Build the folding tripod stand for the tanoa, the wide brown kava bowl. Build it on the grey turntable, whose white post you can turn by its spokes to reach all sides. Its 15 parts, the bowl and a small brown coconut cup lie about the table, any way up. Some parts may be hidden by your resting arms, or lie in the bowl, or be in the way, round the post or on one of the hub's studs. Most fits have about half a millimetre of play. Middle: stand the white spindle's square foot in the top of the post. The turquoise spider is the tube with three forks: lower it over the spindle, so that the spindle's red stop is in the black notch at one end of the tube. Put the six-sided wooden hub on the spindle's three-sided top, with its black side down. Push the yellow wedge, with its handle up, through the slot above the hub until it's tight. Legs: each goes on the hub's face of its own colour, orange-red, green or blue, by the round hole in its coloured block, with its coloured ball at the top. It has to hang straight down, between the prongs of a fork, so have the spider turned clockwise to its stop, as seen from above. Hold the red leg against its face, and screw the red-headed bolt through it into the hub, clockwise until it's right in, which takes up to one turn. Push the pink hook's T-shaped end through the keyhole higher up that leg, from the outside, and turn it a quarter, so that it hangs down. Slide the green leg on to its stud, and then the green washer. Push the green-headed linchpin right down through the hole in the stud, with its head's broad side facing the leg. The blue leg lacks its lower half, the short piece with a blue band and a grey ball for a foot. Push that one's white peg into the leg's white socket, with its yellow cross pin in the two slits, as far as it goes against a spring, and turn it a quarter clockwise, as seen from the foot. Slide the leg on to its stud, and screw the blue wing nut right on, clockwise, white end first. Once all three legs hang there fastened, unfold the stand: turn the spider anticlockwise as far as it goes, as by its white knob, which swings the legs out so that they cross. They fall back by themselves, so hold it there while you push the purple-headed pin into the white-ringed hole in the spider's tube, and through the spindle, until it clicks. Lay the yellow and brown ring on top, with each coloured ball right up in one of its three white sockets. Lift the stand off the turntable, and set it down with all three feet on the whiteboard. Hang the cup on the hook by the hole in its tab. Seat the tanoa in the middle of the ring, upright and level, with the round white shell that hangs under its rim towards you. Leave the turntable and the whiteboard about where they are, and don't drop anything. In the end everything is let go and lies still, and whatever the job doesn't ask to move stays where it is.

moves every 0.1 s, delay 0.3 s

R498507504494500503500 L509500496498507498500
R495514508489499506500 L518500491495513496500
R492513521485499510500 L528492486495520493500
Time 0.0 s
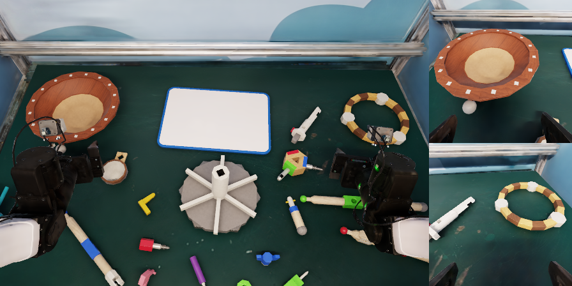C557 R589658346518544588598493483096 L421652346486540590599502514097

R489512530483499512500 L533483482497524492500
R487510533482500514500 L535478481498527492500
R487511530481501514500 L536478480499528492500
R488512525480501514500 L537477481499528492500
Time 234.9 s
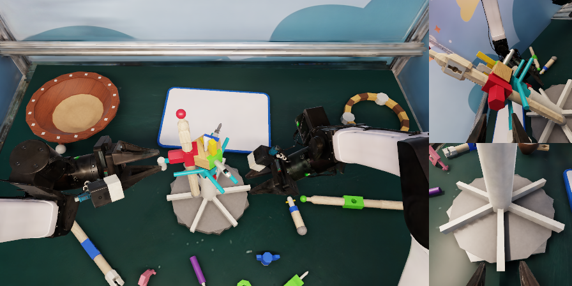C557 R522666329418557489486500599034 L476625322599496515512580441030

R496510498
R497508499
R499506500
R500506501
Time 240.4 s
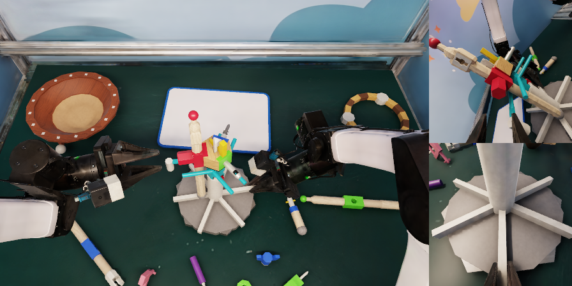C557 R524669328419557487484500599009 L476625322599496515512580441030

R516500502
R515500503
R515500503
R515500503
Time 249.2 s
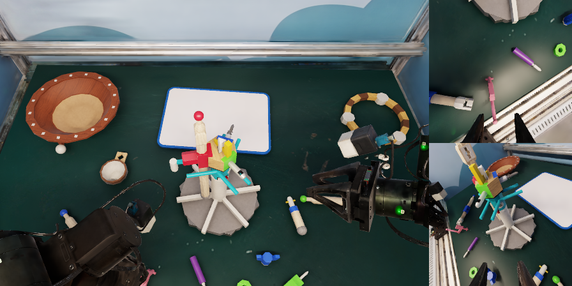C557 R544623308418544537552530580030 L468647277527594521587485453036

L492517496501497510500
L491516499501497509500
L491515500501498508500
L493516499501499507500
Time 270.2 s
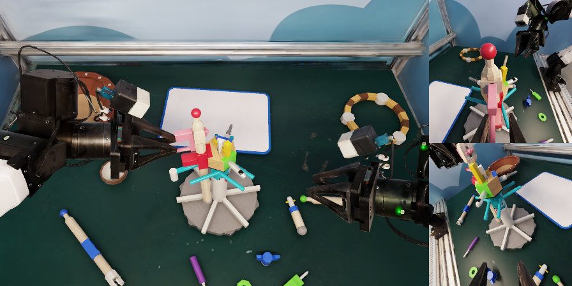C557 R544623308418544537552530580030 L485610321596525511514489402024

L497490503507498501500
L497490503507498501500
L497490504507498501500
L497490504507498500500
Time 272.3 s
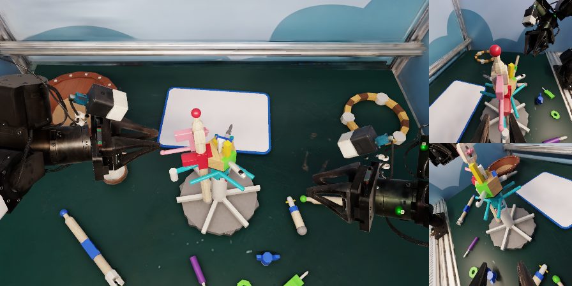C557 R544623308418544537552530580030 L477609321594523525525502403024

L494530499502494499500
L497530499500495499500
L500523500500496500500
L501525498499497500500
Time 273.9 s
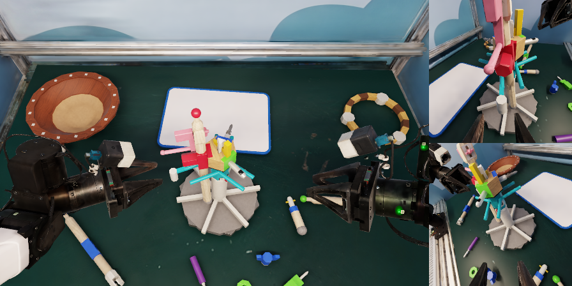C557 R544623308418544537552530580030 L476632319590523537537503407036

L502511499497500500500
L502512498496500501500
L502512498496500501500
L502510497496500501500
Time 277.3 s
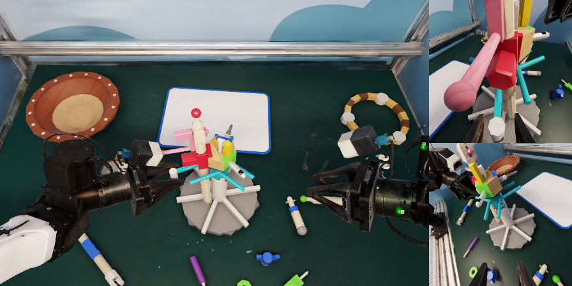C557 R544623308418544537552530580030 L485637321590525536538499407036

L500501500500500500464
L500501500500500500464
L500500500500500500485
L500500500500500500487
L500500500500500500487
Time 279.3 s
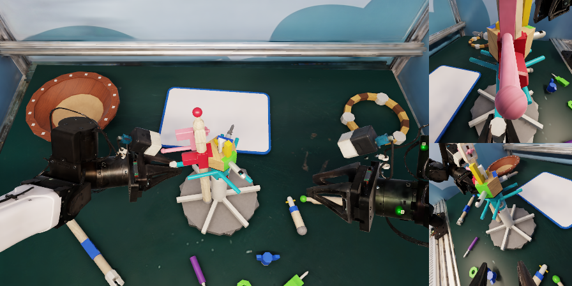C557 R544623308418544537552530580030 L485637325595525520521499402015

L499501503500505500490
L499501501500504500490
hold
hold
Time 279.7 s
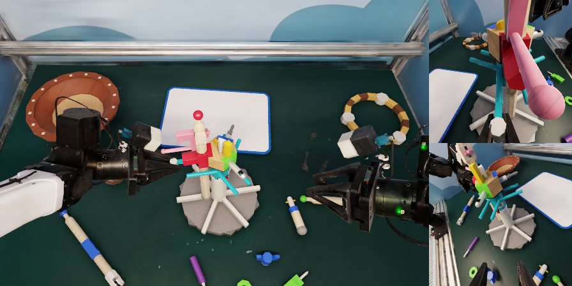C557 R544623308418544537552530580030 L485637326596525513514499401015

L498501500
L498501500
hold
hold
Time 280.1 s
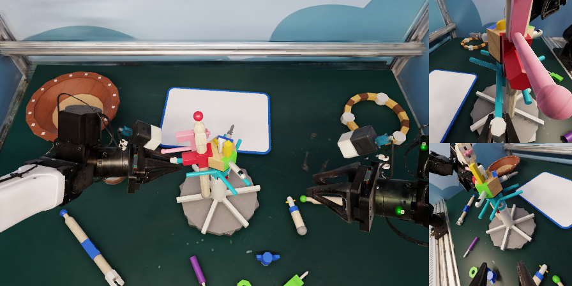C557 R544623308418544537552530580030 L485637327596525511512499401015

L499501499
hold
L499501499
hold
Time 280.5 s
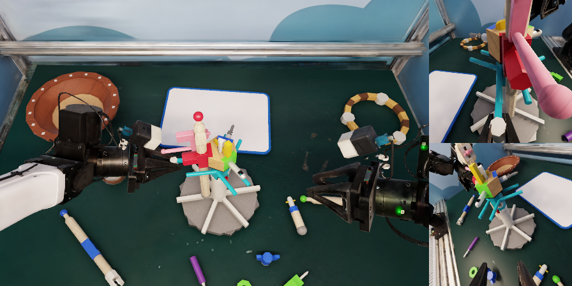C557 R544623308418544537552530580030 L485637327596525510511500401015

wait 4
R506508500500501493500 L500502498499500500519
R511516501501501486500 L500502498499500500519
R519523504501500479500 L497501497499500500516
R524525508501499474500 L495501495
R526525510501498472500 L492500494499501500500
R525525508500496471500 L492499493
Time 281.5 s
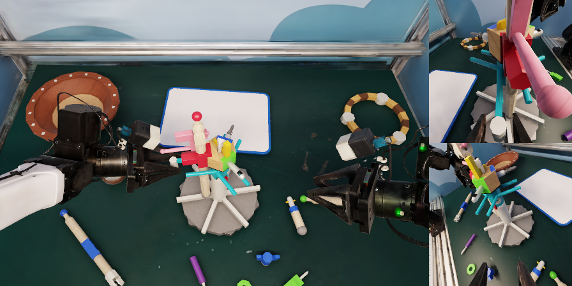C557 R545626308421548537554527580030 L484637327596525511511499401032

R525525507499494471500 L490497492
R525524506499493471500 L489494492501503500500
R525524506498491471500 L488491492501503500500
R524524504497490471500 L488487493503503499500
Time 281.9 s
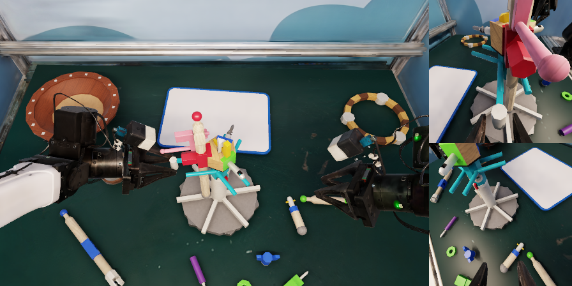C557 R552632312434566536557513581030 L482639327596526511512497401032

R523523504496488472500 L489487493503502499500
R523523504496487473500 L489487493
R523522504495486474500 L489485498500499500500
R523522503494486474500 L488484503498497500500
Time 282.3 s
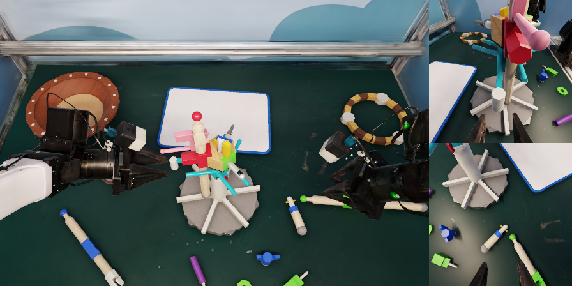C557 R558639315450581530552500585031 L477639326596527510512495401032

R522521503493485475500 L488484513493492501500
R522520503493484475500 L489485521489487502500
R522520503492483477500 L491486526486483501500
R522521502492483477500 L492488529484480501500
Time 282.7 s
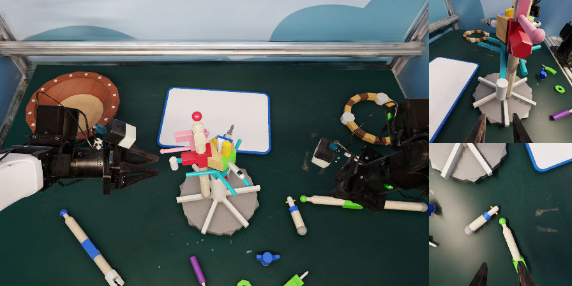C557 R564646318467592521540493591031 L473638327595528512515492401032

R519520502491484480500 L493488530485480500500
R516519501491485482500 L494487530487480500500
R512512499493489487500 L496486524493485500500
R510510498494491489500 L496486522495486499500
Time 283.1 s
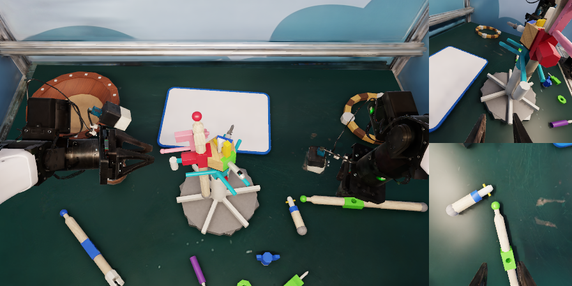C557 R569652321484598512525492596031 L470637333593531520528476407032

R508509497494492491500 L497487520496487499500
R506510498494493492500 L498487520497488499500
R505508497495494493500 L499488515499491499500
R504507496496495494500 L499489513501493500500
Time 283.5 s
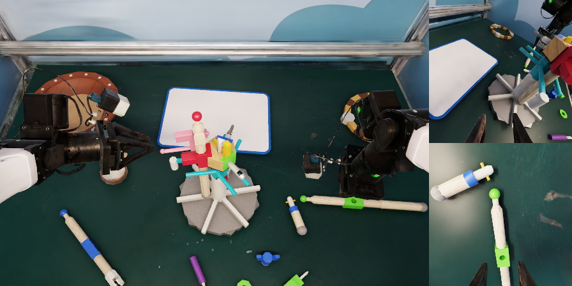C557 R572656322494600507515494599031 L468636338590534529541464416032

R503507497496496495500 L499490511501494500500
R503510497496496496500 L500490510502494500500
R503512496496497496500 L500490510502495500500
R502510496496497496500 L500491509503496500500
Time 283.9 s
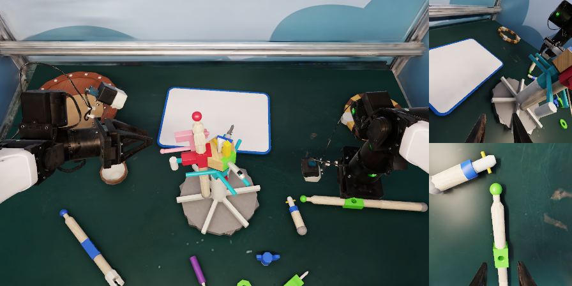C557 R573658323498600504511496599031 L467636341588534534547459422032

R502508494496498497500 L501491508503497501500
R502507493495498497500 L501492507504497501500
R502506493496498497500 L501492506504498501500
R502506492496498497500 L501492506504498501500
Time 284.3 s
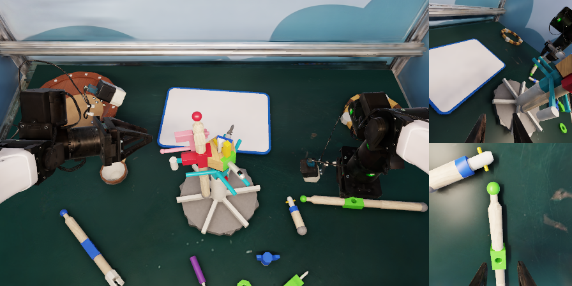C557 R574660324499600504509496599031 L467636343587534536549457424032

R501506492496498497500 L501492506504498501500
R501505493496498498500 L501492505504499501500
R501504494496499498500 L502492503504499501500
R501502495 L502493502
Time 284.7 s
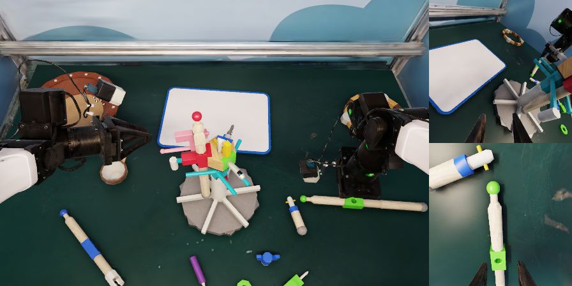C557 R574660324500600503509497600031 L467636343586535537550457425032

R501500495 L501495500
R500499497 L500496499
L500497499
hold
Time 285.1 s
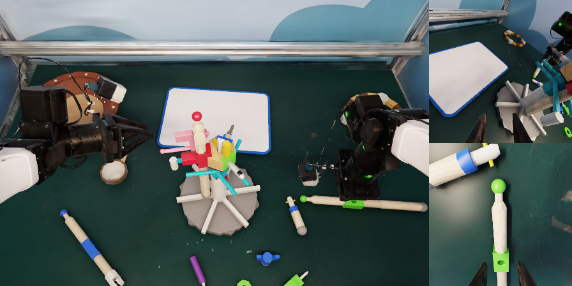C557 R574662322501600501507499600031 L467635344585535539551459424032

hold
hold
hold
R500508505503500501500
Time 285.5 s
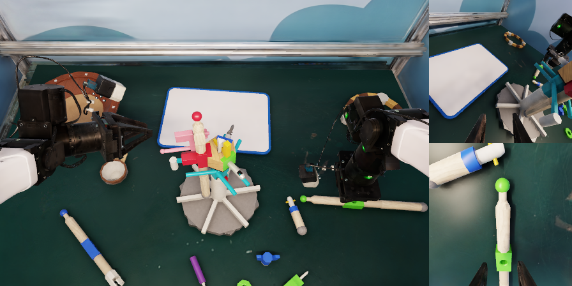C557 R574662322502600499507501600031 L467633345585534540551460424032

R500516508504500501500
R500516508504500501500
R500518508504500501500
R501517507503500501500
R501517505
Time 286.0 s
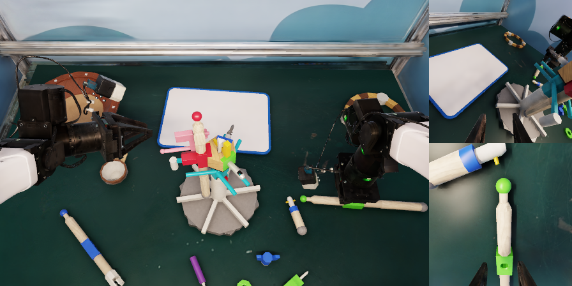C557 R574664321502600499507500600031 L467633345585534540551460424032

R501515505
R501513505
R501512505502501501500
R501511504
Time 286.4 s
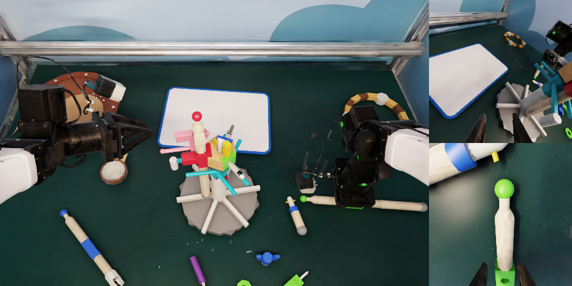C557 R574669321502600500507500600031 L467633345585534540551460424032

R501511503
R501511502500501501500
R501509503
R501507504
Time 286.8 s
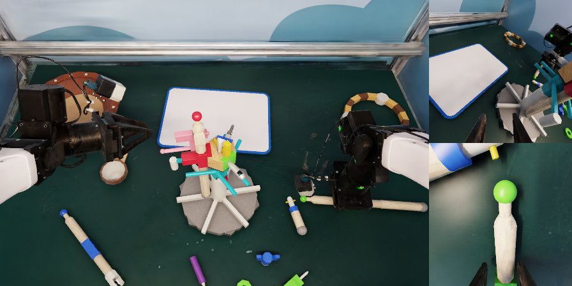C557 R574672321502600500507500600031 L467633345585534540551460424032

R500504504
R500502504
R500502504
R501502503
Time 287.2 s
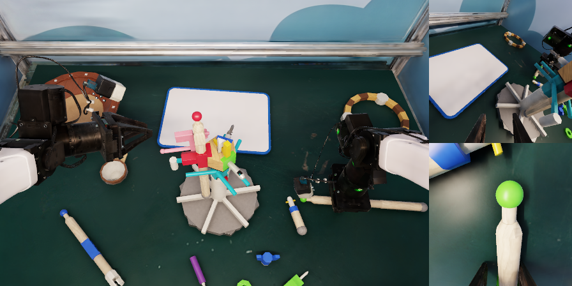C557 R574674321502600498507502600031 L467633345585534540551460424032

R500502503
R500502501
hold
hold
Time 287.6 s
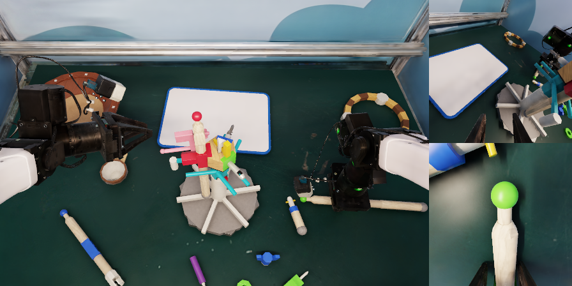C557 R574674321502600500507500600031 L467633345585534540551460424032

hold
hold
R500500500500500500469
R500500500500500500469
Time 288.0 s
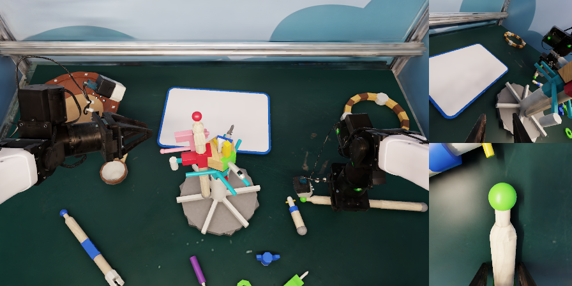C557 R574674322501600500507500600031 L467633345585534540551460424032

R500500499500500500483
R500500499500500500483
R500500499500500500483
hold
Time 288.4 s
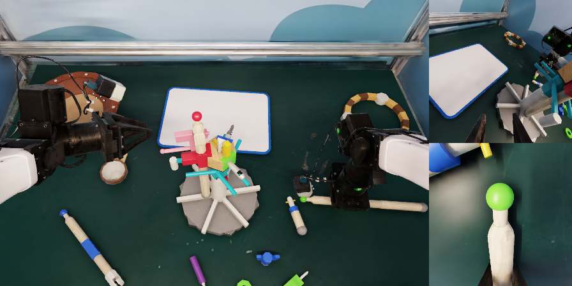C557 R574674322501600500507500600017 L467634344585534539551460424032

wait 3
R500488495498501500490
R501476490496501499490
R496458497502504499490
R490441509511506499490
R481432521521509500490
R474432524525509500490
R471439520525510502490
R472444518526511504490
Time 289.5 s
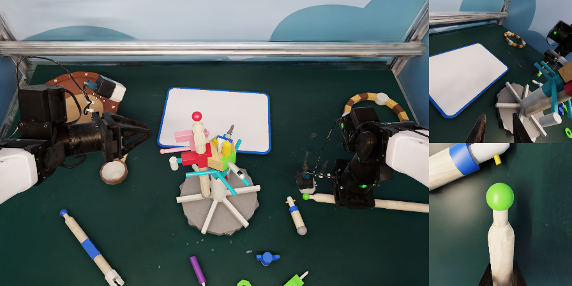C557 R573665321501600503511497599017 L467634344585534539551460424032

R472446517527512506490
R471445518529513509490
R470448517529512512490
R470451515529512514490
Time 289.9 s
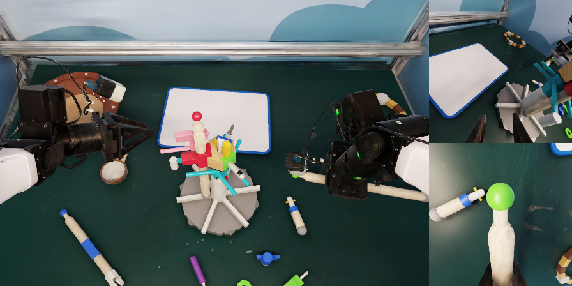C557 R563650324498597524518477596017 L467634344585534539551460424032

R470452513528512517490
R469451512528512519490
R469450511527511521490
R469449509526510523490
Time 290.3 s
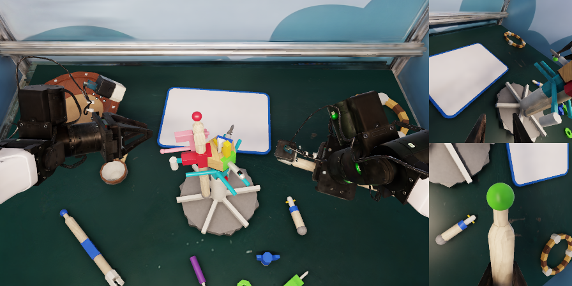C557 R553638325490589545528459587017 L467634344585534539551460424032

R471449507525510525490
R472449505524509527490
R473449502523509529490
R473449501522508530490
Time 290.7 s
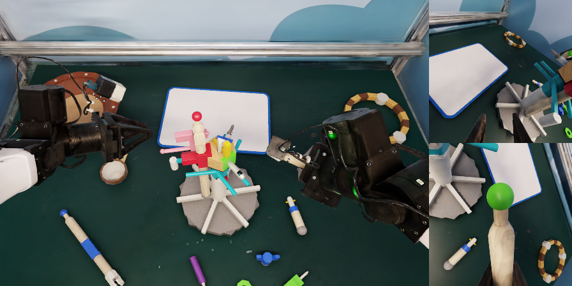C557 R544630323479577561541451577017 L467634344585534539551460424032

R474449499521507531490
R476449497520507533490
R479449495519506534490
R480449493518506535490
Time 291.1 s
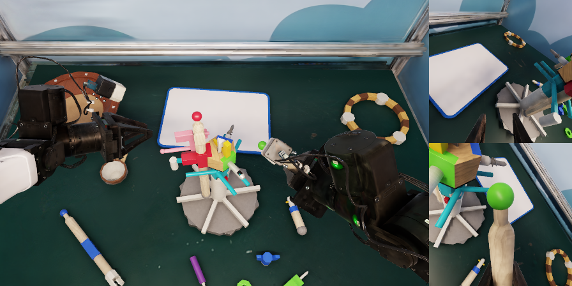C557 R536625319466562571555452568017 L467634344585534539551460424032

R482449492517505536490
R483450490516504537490
R487452489514504538490
R489452488513503539490
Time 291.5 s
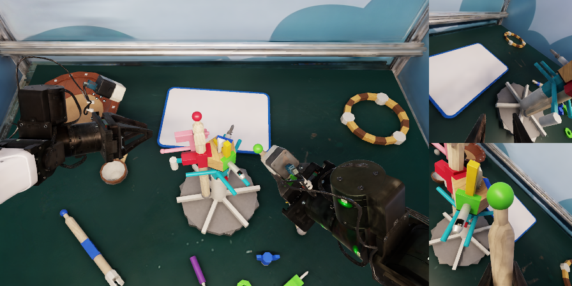C557 R529621314454546576566461564017 L467634344585534539551460424032

R491454488512502539490
R492456488511501538490
R493459489510501535490
R494461491509500532490
